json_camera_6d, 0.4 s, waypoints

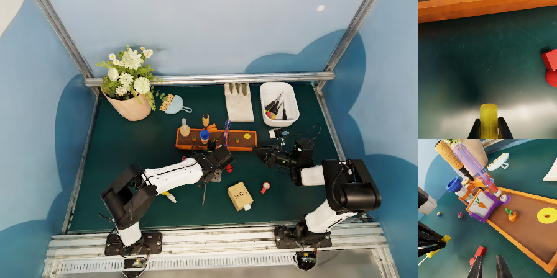R 192 46 934, -84 -28 46, 53 -26 81, 16. L -3 132 937, 3 13 99, 99 15 -4, 15. Camera 935, 1 -49 -87
{"right": {"position": [0.192, 0.046, 0.934], "rotation": [0.104, -0.924, -0.367, 0.529, -0.261, 0.807], "gripper": 0.016}, "left": {"position": [-0.003, 0.132, 0.937], "rotation": [0.156, -0.980, 0.120, 0.987, 0.152, -0.044], "gripper": 0.015}}

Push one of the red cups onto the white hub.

{"right": {"position": [0.192, 0.046, 0.934], "rotation": [0.104, -0.924, -0.368, 0.529, -0.262, 0.807], "gripper": 0.016}, "left": {"position": [0.032, 0.160, 0.925], "rotation": [0.726, -0.679, -0.110, 0.599, 0.703, -0.383], "gripper": 0.000}}
